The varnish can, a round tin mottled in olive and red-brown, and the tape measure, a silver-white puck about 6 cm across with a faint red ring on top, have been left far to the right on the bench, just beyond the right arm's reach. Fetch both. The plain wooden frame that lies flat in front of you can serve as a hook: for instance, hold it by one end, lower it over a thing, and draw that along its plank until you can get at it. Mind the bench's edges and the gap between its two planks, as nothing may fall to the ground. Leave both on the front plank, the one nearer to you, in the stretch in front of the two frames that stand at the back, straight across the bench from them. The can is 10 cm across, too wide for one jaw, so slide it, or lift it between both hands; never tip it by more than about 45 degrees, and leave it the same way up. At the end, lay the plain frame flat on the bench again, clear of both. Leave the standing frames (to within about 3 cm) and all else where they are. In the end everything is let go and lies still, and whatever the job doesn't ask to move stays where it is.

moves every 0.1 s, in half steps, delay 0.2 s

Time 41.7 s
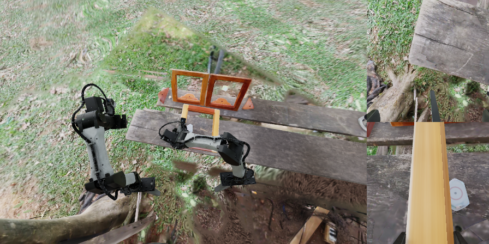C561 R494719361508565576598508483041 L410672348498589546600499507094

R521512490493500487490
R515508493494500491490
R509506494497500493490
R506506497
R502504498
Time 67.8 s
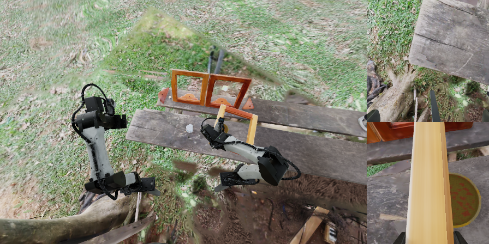C561 R551720361524565572593506464041 L410672348498589546600499507094

R652536441471516453490
R634538442471514453490
R635540440469514455490
R631542441468514459490
R645546436467518464490
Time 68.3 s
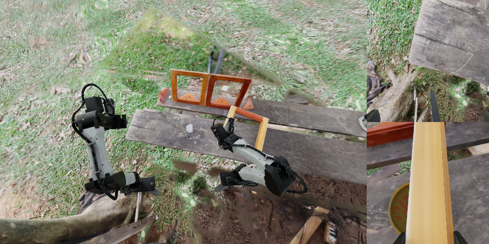C561 R567720360530566569590504457041 L410672348498589546600499507094

R623544438467518464490
R609546439465516466490
R607550439464514472490
R622552436465520476490
R632550432467526478490
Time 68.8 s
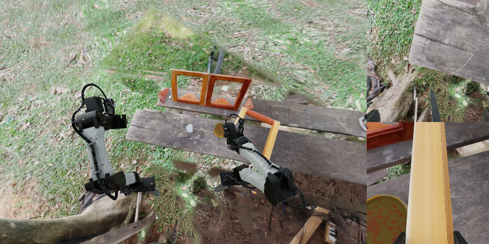C561 R582720358536566565586502450041 L410672348498589546600499507094

R620552437468520482490
R610552445471514489490
R598552449474510493490
R591550456478504494490
R587550463483498495490
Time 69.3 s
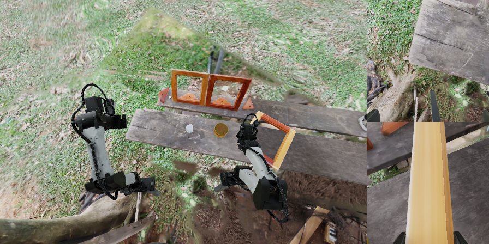C561 R604722354546567558577502436041 L410672348498589546600499507094

R582548468485494497490
R581546475487492496490
R572548480487490498490
R561546487489488498490
R547542489490488500490
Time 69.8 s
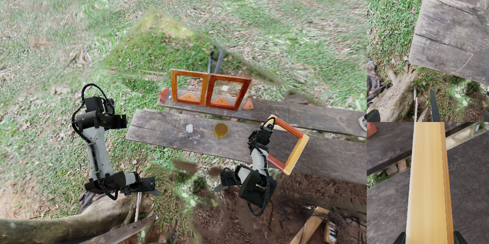C561 R623725350549567556574503432041 L410672348498589546600499507094

R527534493492490500490
R523530494494492499490
R523524494493494497490
R527524493493496497490
R527522491493498497490
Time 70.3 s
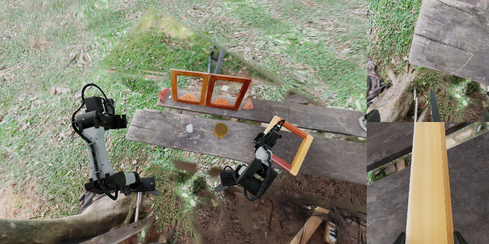C561 R632728350547567558576503435041 L410672348498589546600499507094

R523518492496498499490
R523516494
R524514496
R524514498
R520510498
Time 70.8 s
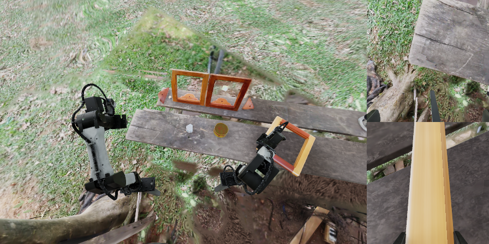C561 R636730349547567558576503435041 L410672348498589546600499507094

R516506499
R514500501
R514500501
R514500501
R514500501
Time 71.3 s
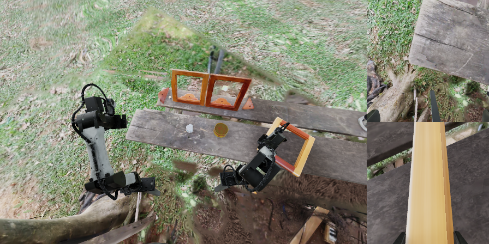C561 R637731348546568558577503436041 L410672348498589546600499507094

R512500500
R508500500
R504500499
hold
hold
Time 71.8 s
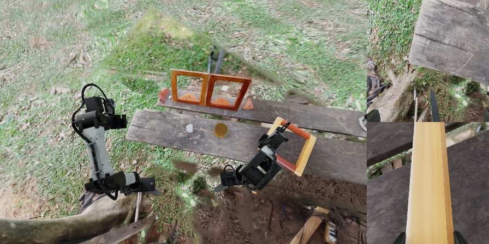C561 R638731348546568557577502436041 L410672348498589546600499507094

hold
R500518498
R500534498
R500552498
R495564493
R490568488
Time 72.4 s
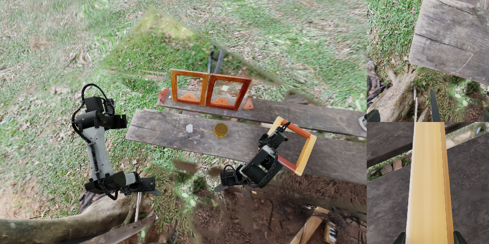C561 R639732350547567558577501436041 L410672348498589546600499507094

R485562485
R487548486
R490538488
R490530490
R488532488
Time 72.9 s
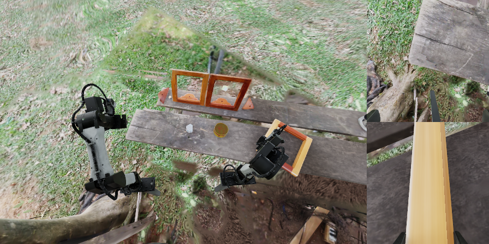C561 R640741350546568557577501436041 L410672348498589546600499507094

R485536485
R482536481
R480538479495500505490
R480538479495500505490
R480534479495500505490
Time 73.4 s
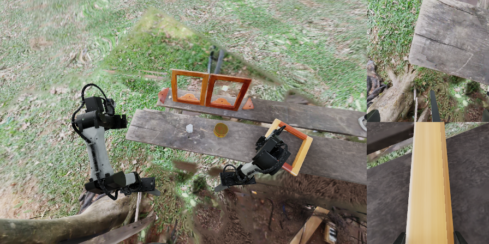C561 R641743351548566559577501436041 L410672348498589546600499507094

R478530480495500505490
R478526480495500505490
R478524480495500505490
R476526478495500505490
R476528478495500505490
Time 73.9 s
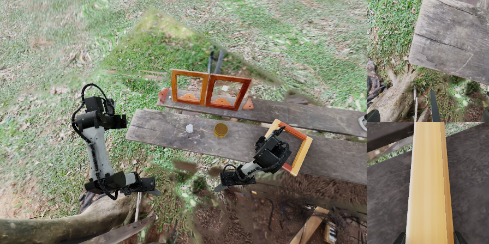C561 R641745351548565559577501436041 L410672348498589546600499507094

R478526480495500507490
R488516488
R495506497
R495506497
R495510497
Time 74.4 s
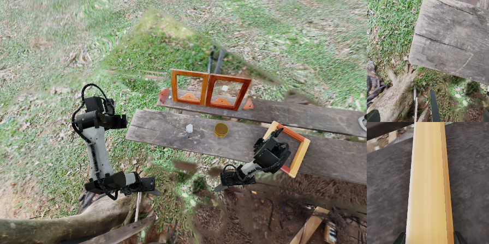C561 R639747349547567558577501436041 L410672348498589546600499507094

R495514497
R495512497498500502526
R495510497498502502526
R495510497499502504523
R481532485491502516500
R472546479486502523500
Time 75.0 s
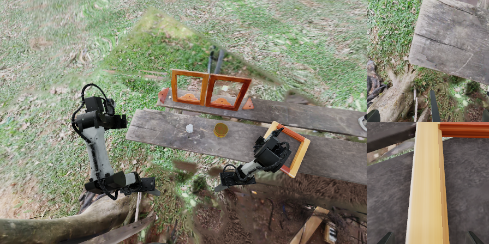C561 R642744351552560561578497437065 L410672348498589546600499507094

R469552477484502525500
R469526477484502525506
R471502477484502525506
R476458480488502521511
R481420485491502516508
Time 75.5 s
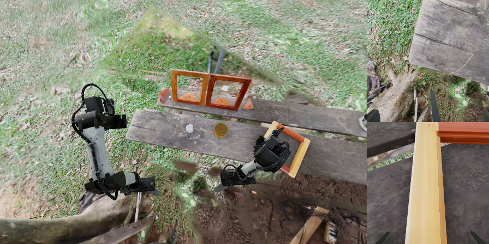C561 R642743351552560561578497437067 L410672348498589546600499507094

R476412482488502521506
R469420475482502526500
R464444470479502530500
R461464467477502531500
R459502467477502531500
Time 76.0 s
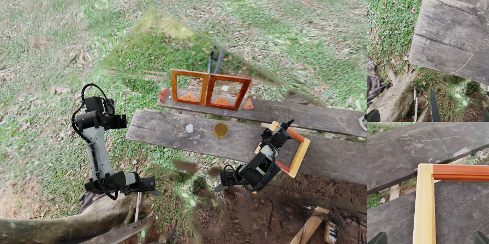C561 R644717353555555564577497437079 L410672348498589546600499507094

R462526469481502528500
R466538472482502524500
R471532475486502521500
R476524478489502516500
R478520480491502516500
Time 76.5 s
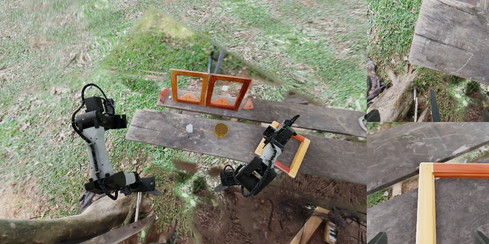C561 R642712351551561560577498436079 L410672348498589546600499507094

R481516483492502514500
R484512489494500511500
R488510492494500509500
R493508493495500505500
R495506497
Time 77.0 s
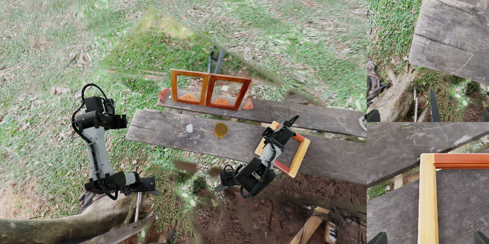C561 R640714349549565558577500436079 L410672348498589546600499507094

R498506498
hold
hold
hold
hold
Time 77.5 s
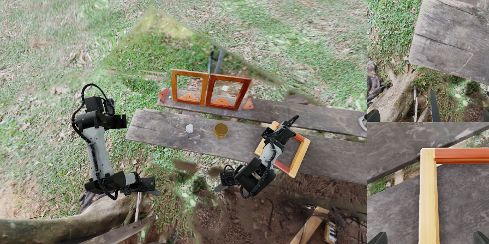C561 R639715348547567557577501436079 L410672348498589546600499507094

hold
hold
hold
hold
hold
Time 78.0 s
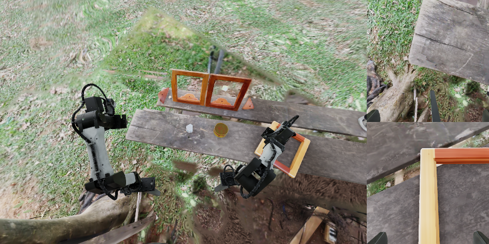C561 R639715348547567557577501436079 L410672348498589546600499507094

hold
hold
hold
hold
hold
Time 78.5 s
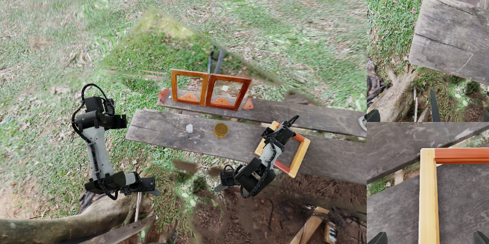C561 R639715348547567557576501436079 L410672348498589546600499507094

done
